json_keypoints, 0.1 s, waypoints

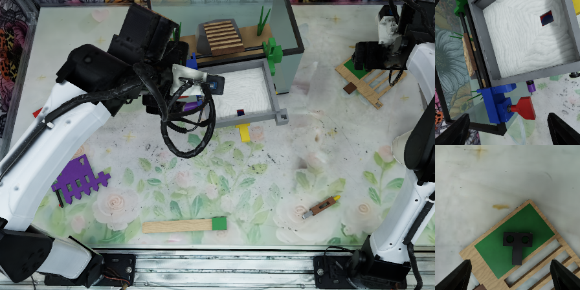R 534 -388 58, 50 3 -87, 2 -100 -2, 87. L 352 84 249, 45 -34 -83, -85 12 -51, 87. Camera -1 3 844, 34 2 -94, 1 -100 -2
{"right": {"points": [473.7, -391.2, 162.1, 532.4, -334.8, 59.0, 534.9, -441.5, 57.4]}, "left": {"points": [298.9, 125.0, 348.6, 306.9, 90.4, 222.1, 398.1, 78.1, 276.4]}}

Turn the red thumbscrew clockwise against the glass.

{"right": {"points": [473.9, -397.8, 165.7, 535.2, -344.1, 62.9, 535.2, -450.2, 62.2]}, "left": {"points": [299.4, 125.4, 348.7, 306.4, 89.9, 222.4, 398.3, 78.4, 276.2]}}
